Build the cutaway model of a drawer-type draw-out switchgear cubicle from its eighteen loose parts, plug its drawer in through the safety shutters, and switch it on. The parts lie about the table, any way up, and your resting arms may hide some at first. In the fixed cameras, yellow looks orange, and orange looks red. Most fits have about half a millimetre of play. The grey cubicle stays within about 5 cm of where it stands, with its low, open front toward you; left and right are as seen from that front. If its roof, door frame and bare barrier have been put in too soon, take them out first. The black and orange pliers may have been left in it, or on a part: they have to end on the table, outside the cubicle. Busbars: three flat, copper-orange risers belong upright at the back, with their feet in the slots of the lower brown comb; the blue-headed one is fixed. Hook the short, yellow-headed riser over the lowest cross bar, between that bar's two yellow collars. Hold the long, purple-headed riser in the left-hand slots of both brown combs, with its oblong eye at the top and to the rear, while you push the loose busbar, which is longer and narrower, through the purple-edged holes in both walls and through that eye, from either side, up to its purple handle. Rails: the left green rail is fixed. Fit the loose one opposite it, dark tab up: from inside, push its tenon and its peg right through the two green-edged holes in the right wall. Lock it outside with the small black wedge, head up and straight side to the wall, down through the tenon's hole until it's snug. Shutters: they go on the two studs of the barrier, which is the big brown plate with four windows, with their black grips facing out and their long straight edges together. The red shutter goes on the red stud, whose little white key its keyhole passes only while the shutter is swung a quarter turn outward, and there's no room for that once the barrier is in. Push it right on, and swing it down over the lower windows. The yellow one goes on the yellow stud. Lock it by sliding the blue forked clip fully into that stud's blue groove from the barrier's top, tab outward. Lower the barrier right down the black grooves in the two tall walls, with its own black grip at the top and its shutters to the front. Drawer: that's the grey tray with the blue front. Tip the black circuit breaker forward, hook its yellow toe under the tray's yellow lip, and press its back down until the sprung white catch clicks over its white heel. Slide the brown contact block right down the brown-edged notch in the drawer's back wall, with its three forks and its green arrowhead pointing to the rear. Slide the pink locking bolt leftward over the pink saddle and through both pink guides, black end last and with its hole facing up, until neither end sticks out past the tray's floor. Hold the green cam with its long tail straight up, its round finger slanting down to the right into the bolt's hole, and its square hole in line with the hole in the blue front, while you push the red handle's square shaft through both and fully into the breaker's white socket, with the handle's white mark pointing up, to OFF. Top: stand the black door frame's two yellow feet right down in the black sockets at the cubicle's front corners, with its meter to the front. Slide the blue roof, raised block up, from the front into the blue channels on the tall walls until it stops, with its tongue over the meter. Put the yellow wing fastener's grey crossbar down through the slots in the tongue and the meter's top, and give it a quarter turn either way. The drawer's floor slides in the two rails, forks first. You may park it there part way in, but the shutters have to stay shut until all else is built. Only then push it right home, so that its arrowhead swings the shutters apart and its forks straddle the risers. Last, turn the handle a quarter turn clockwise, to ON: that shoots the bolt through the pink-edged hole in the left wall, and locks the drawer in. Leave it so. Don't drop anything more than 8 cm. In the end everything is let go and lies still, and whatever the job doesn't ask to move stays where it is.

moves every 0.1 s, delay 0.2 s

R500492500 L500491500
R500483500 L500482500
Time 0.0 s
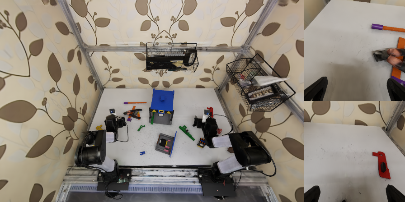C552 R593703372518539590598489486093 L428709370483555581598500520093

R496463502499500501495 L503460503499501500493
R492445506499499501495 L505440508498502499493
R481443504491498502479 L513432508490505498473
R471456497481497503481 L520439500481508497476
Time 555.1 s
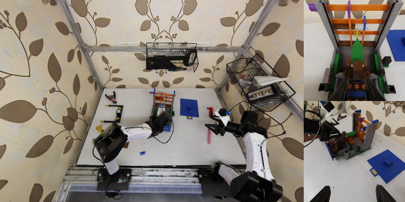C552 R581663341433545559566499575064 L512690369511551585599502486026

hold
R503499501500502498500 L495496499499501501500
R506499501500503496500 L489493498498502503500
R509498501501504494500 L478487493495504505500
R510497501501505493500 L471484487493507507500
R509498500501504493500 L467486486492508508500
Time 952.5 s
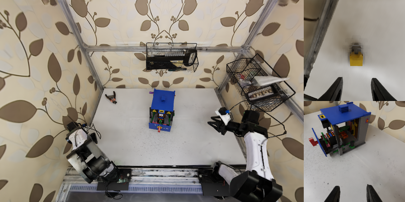C552 R585666343439551561570498571037 L396709323489598518590502543045

R488490494504494505500
R488489494504495505500
R489489495503495505500
R490490495503496505500
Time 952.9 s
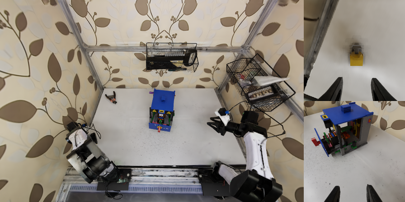C552 R584666342438550560569498572037 L396709323489598518590502543045

R493492496503497503500
R496494498502498502500
R498497499
hold
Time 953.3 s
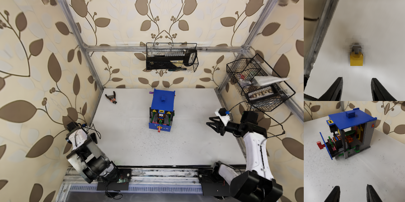C552 R582664341434546559567499575037 L396709323489598518590502543045

hold
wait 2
L499507501
L499515503
L498520504
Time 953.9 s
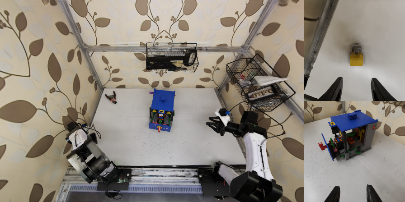C552 R581664341433545559566500575037 L396709323489598518590502543045

L497519506
L495514508
L495511508502499503500
L495509507502499502500
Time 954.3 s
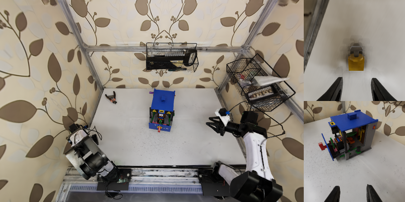C552 R581664341433545559566500575037 L396716323491598516590501543045

L496509506
L497508506
L498508505
L499506505
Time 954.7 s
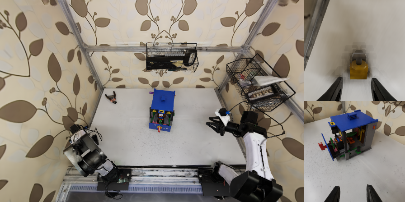C552 R581664341433545559566500575037 L394719324490598517590502543045

L499505505
L500503504
L501502503
L502501503
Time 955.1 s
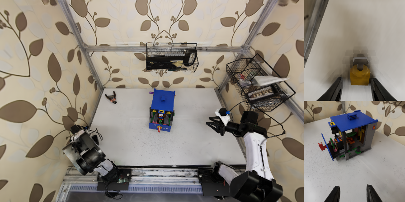C552 R581664341433545559566500575037 L394721324489598517590502544045

L502501503
L501501503
L501501502
L501501501
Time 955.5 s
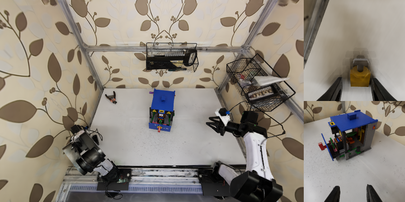C552 R582664341433545559566500575037 L394721325489598517590502544045

hold
hold
L501501500500500500460
L501501500500500500460
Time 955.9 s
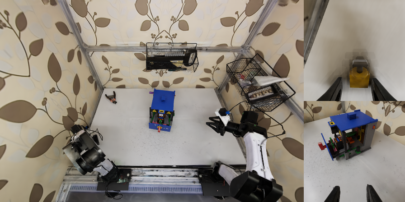C552 R582664341433545559566500575037 L394721325489598517590502544045

L502501500500500500476
L502500500500500499476
L502500499499500499476
L502500499
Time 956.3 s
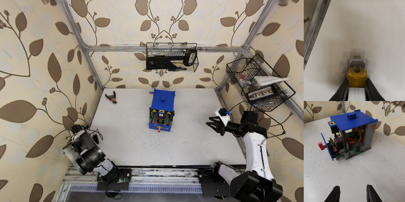C552 R582664341433545559566500575037 L394721325488598518590503544025

L502500499
L502500499
L502500499
L502500499
R498501495498500499500 L501495499
R496501491496501498500 L501489500
R493503481492501496500 L501480500
R491504473490501494500 L499472500
R489507463485501492500 L498469508504501502490
R487510456481501491500 L497469514507502503490
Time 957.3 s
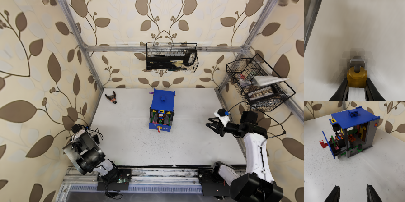C552 R580664338435550557566501575037 L396719324492599514590501544025

R489512459482501492500 L499476514506502503490
R490514470481501491500 L505477524510505502490
R491517481480501491500 L510475535514507502490
R493514489482502491500 L509474537515507503490
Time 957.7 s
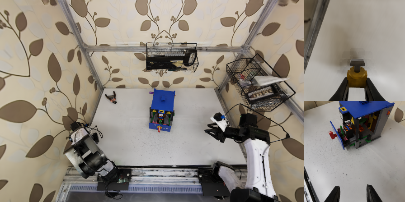C552 R575665327440563549565503576037 L397714326491598517591501541025

R492513500484506490494 L511472542518507503490
R489511508486509488494 L511470545520507503490
R487508515489510487500 L513469547521508502490
R483501522495515488500 L516468546521509501490
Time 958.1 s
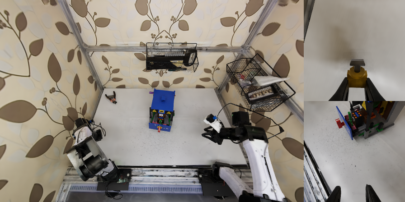C552 R569668324445576534561508579031 L404711335494596527595497533025

R478496527499518490500 L518467545522509500490
R473491528503520492500 L520465546522509500490
R485490526504519496500 L511469537519506501490
R483487524506520500495 L514469535519507500490
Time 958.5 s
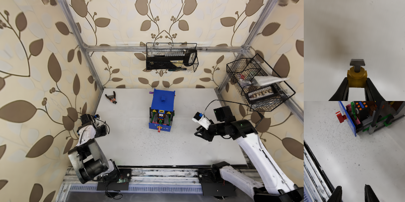C552 R559670328456585530563505577031 L412707344500592539597491522025

R478485520507519503495 L517467534519508500490
R465480516509517505500 L525464537521510499490
R476482516508515505500 L518468531518508499490
R477480515508516508500 L519468529518507498490
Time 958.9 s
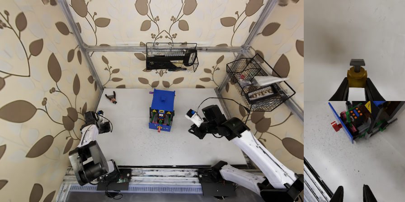C552 R550667330462584537571501571027 L419703351505587549598487512025

R474479512508516510500 L522467528518508498490
R464475507509515512500 L530463530520511497490
R473479509508513510500 L522467525517508498490
R475476510507515512500 L523467522517508497490
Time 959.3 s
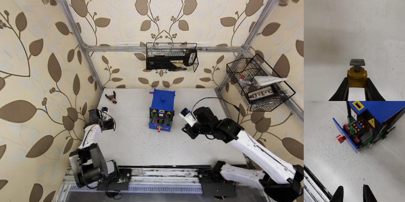C552 R542664330461581543575501566027 L425699355512583555599484504025

R473474508507515514500 L526465521517509496490
R464470502507513517500 L534462522519512495490
R474475505506512514500 L524466519516509497490
R475474516505513514500 L525466517516509496490
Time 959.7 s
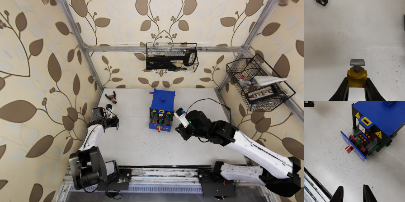C552 R532659328458576549579504561027 L434695359520577561598480493025

R473472525505513514500 L528464515517510495490
R465469527505512515500 L536459516519512494490
R463470529505511514500 L539457513519514493490
R463470531505510514500 L540458510519514493490
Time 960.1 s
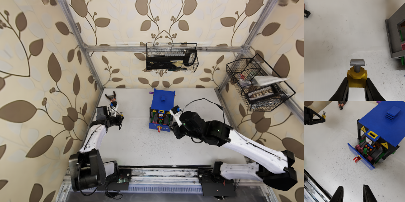C552 R522653331455570555583511555027 L444689362531570564595476480025

R464471533505510514500 L540459508518514492490
R476477525505508512500 L527465508516510494490
R477480527504508511500 L527464505515510494490
R475481530504509511500 L531463502515511493490
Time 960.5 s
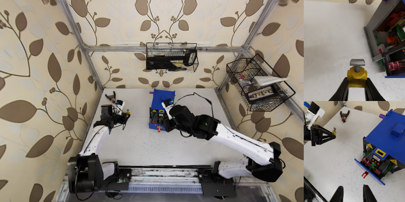C552 R511648337452565558584517551027 L456683363545561565589472465025

R468479535504509512500 L538459499516513492490
R472489534504508510500 L540457496517515491490
R481497531504507508500 L539457494517515491490
R488500529504506507500 L537459493516515491490
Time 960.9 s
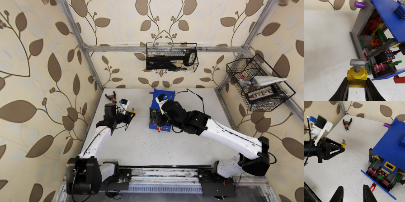C552 R501646343450562560585521549027 L466678362555554563583469454025

R493496523504505506500 L537458489516515490490
R496493517503505506500 L534458488515514490490
R498492512503504505500 L530459488515513491490
R499492511503504505500 L524463491514511492490
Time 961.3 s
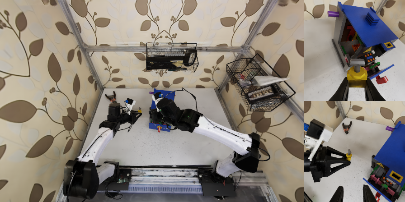C552 R499648348450561562585522547027 L478672359568545558573467440025

R499492511503504505500 L519467492513509493490
R500493511502504504500 L516469493512508494490
R501495510502504503500 L514470493512507494490
R501497508501503502500 L512471494511506494490
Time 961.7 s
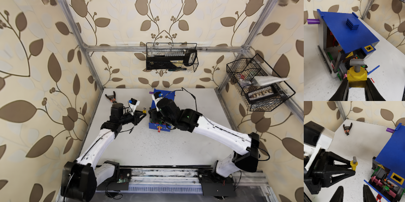C552 R498646348449559563585524547027 L484668356575539553565466432025

R501498504 L510473495511506495490
R500499502 L509474495511505495490
R501499500 L508474495511505495490
R501500500 L508474495511505495490
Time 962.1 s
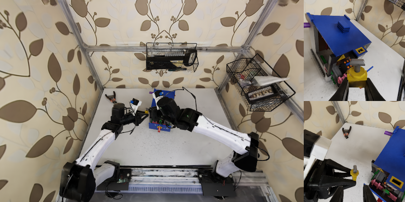C552 R498646350449557565586525545027 L487666354578537550561466429025

L507475496511505496490
L505477497510504496490
L503478499510503496490
L502478500510502497490
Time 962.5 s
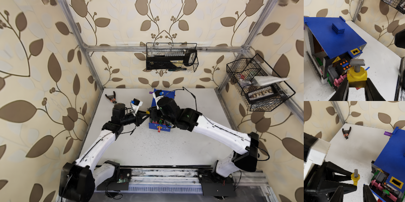C552 R498645351449557565586525545027 L489665353581535548559465427025

L502479500509502497490
L502479500509502497490
L502481500508501497490
L501485501507501498490
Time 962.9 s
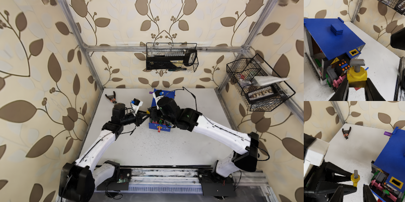C552 R498645351449557565586525545027 L490663352581533548557467425025

L501491501504500499490
L500496501
hold
hold
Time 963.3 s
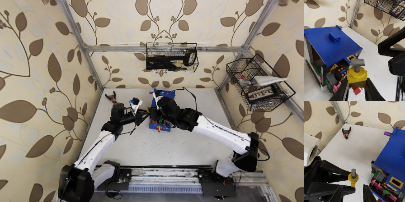C552 R498645351449557565586525545027 L490659352582528549556470423025

hold
R497504503
R494507507
R491510510
R488510511
R488506509
R488502507502498502500
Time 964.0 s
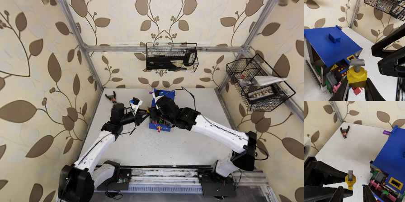C552 R498649353452559565587524543027 L490659352582528549556470423025

R489499507502498502500
R490498506502498502500
R490500506502498502500
R491501505502498502500
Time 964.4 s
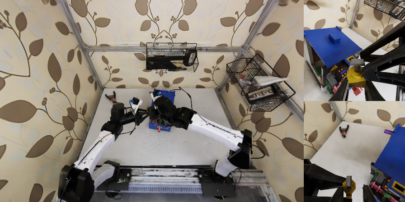C552 R496650355452559565587524543027 L490659352582528549556470423025

R491501505502498501500
R492502504
R493501503
R494499502
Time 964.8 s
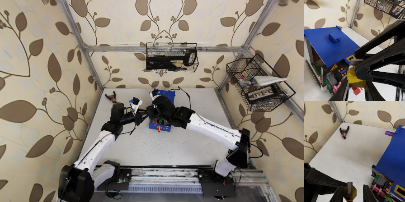C552 R495651356451558565587524543027 L490659352582528549556470423025

R495498502501498501473
R495498501501498501473
R497500502502499500490
R498501503501500500493
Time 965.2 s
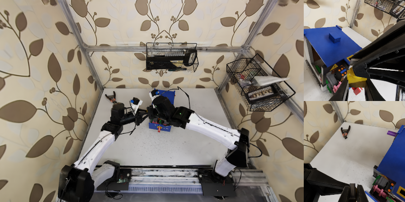C552 R494651356450558564586525545007 L490659352582529549557470423025

R498501503501500500493
R499501503501500500493
R499501503
R499501502
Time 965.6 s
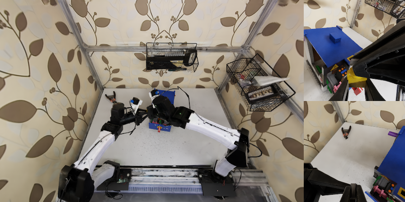C552 R493651356449558564586525545007 L490659353582529550557470423025

R500501502
hold
hold
hold
